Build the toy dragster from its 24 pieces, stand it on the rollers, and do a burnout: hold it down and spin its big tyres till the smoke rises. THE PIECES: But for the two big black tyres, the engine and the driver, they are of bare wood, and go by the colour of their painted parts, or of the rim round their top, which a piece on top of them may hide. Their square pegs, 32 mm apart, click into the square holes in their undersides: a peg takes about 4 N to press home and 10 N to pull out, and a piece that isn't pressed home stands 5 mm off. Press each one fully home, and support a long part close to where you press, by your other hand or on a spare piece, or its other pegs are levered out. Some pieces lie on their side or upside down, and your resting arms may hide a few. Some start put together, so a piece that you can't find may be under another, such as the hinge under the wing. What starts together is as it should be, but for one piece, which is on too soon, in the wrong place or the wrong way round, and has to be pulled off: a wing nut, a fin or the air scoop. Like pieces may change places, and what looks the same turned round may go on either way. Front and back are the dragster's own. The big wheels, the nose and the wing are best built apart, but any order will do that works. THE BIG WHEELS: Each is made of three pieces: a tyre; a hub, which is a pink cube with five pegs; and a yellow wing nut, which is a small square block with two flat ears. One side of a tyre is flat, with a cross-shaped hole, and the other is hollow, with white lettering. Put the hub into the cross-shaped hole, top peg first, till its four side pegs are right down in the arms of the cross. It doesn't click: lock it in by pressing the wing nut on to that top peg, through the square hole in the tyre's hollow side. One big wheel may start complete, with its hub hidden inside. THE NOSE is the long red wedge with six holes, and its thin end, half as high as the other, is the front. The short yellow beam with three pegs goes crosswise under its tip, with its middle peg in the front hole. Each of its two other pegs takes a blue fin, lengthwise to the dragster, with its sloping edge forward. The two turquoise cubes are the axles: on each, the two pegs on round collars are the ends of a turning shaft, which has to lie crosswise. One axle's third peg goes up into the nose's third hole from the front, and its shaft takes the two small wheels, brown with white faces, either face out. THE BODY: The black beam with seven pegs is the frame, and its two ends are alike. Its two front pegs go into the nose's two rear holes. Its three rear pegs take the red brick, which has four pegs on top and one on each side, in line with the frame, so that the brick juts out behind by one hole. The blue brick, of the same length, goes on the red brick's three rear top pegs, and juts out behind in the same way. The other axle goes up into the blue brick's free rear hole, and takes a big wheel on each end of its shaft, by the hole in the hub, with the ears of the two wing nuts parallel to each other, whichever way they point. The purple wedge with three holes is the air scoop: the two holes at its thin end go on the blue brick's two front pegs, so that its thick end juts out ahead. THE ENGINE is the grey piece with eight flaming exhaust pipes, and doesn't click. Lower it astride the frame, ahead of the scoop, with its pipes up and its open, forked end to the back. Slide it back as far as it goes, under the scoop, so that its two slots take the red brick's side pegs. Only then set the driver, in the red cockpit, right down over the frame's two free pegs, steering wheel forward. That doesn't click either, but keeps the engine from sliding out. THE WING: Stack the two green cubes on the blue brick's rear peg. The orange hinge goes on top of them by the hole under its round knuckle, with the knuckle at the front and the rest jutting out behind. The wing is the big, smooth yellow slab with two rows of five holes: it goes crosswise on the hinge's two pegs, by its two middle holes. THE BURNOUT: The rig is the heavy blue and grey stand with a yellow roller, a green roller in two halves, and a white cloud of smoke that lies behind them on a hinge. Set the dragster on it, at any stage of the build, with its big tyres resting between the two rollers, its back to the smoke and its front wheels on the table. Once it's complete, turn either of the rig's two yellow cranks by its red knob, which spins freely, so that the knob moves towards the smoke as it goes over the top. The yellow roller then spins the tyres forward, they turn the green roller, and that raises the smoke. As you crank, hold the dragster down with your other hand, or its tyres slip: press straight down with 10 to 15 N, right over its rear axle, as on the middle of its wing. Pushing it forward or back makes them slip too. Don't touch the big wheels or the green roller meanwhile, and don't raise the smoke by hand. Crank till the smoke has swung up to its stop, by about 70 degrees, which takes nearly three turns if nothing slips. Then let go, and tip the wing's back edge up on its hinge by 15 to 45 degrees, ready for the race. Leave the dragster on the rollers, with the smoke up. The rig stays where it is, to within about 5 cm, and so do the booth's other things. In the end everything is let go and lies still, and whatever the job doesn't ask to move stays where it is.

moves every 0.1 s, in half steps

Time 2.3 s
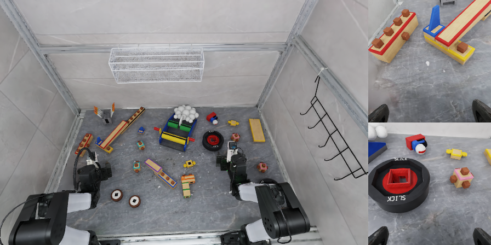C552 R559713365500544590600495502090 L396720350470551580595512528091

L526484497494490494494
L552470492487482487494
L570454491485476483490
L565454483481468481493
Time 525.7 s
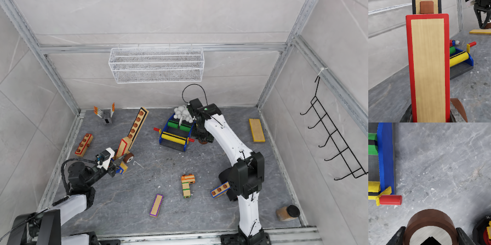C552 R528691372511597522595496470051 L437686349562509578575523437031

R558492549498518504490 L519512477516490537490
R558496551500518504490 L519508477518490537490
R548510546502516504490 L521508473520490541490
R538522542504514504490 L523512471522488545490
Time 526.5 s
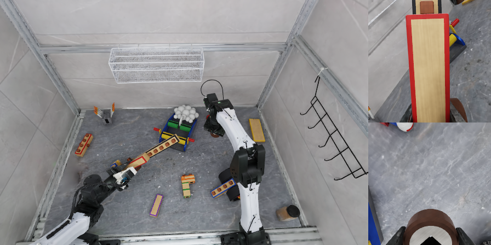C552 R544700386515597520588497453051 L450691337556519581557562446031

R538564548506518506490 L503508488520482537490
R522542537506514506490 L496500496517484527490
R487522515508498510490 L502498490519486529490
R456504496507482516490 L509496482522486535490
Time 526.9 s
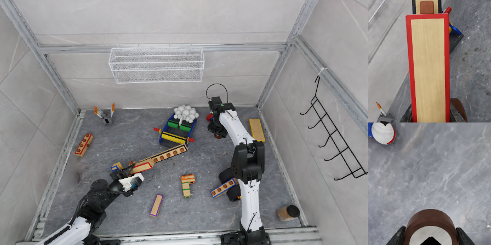C552 R550711389515597518586496449051 L453694334550523583547574452031

R437480471507472516490 L515494479526486535490
R424438463513464517490 L513494483524484535490
R418404460519462515490 L502492490525480531490
R439408477519472513490 L490484502521480521490
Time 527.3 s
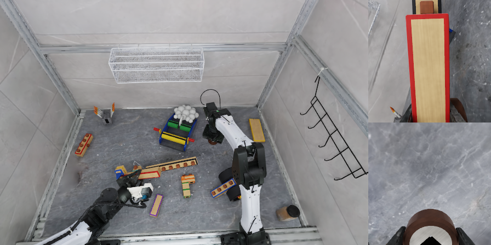C552 R540710382508598519593499463051 L459696329546525585531586458031

R447422470514472511490 L492484502521482517490
R450440456506472510490 L500478498523484517490
R447444436500468508490 L510474492525484517490
R454442450502474508490 L508468496524488509490
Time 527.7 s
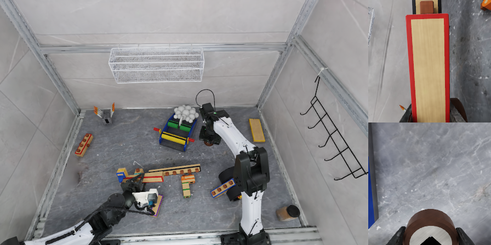C552 R534705376504598520597501475051 L462698326542526587518592464031

R450436444502472508490 L502464500526484509490
R451438438502470508490 L504462500526482509490
R449438424498466508490 L512464493525484513490
R459446440500474508490 L508462498522486507490
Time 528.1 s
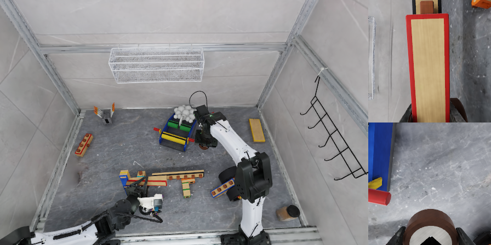C552 R527700367500598519599502489051 L465699323538525589506596471031

R455444442502472510490 L504458502522484505490
R451446440502470510490 L508456500524482505490
R447444434500468510490 L514458497524484507490
R437440427502464510490 L516458497522486505490
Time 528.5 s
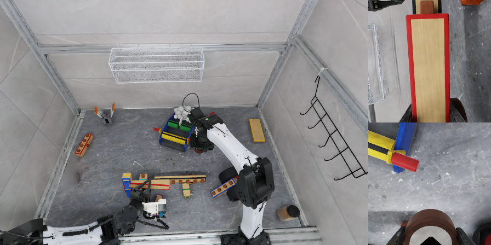C552 R520695360496598518600504503051 L468700320534523591494597478031

R437438425501462512490 L510454502520484501490
R443442427502464510490 L508456502518484499490
R443438429501464512490 L506462502516486497490
R443436431503464512490 L504466502514486497490
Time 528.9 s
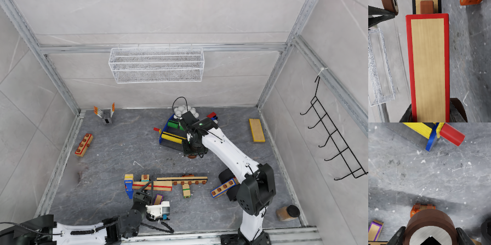C552 R511690350491598516598506521051 L470699319530520593488598484031

R441432433503466514490 L504470502512486497490
R437428433505464516490 L504468502512488495490
R435424431505462516490 L504468504510490494490
R441428433505464516490 L502470504510490492490
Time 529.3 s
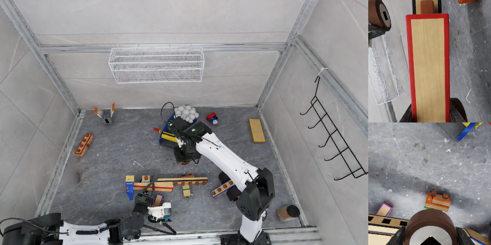C552 R501686341486598514592508538051 L471699318528518594483598487031

R439436431503464514490 L504472504508490492490
R437442429501462514490 L504474504508490492490
R441448435499466512490 L504474504506492490490
R441450433499464514490 L502474504506492490490
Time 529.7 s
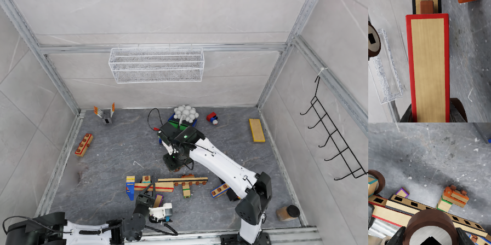C552 R492682331481598511583510554051 L471699318527517595481598488031

R441454431499464512490 L502476504506492490490
R443460435498466510490 L502478504506492492490
R439462437498466510490 L508480504504496490490
R440468445500468510490 L512480507502500490490
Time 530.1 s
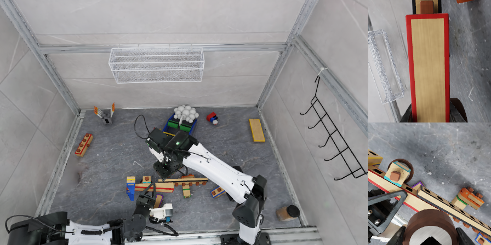C552 R484678322477597508573512568051 L472699317526516595480597489031

R456474458498476508490 L514478507501502488490
R459476468500480508490 L512478507501502488490
R461476476502484510490 L512480505501500488490
R461482478504486510490 L508482504502498490490
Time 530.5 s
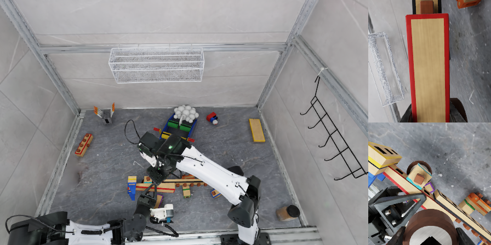C552 R478677318476597506566512574051 L473699317528516594480597489031

R463488478504486510490 L506480504502498490490
R468486489504490510490 L504482504502498490490
R476492495504494510490 L504482506502498490490
R480498495502496508490 L504482506502498490490
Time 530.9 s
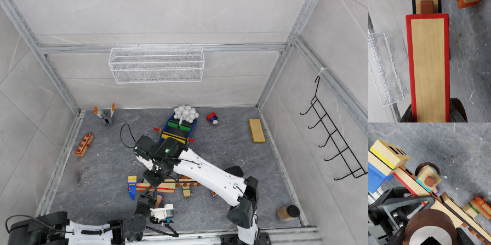C552 R476678316475597506563512577051 L473699317528516594480597489031

R482502493502496508490 L504482504502498490490
R486504491500496508490 L504482504503498488490
R486504491502496508490 L504482504503498488490
R486496493502498508490 L504482504503498488490
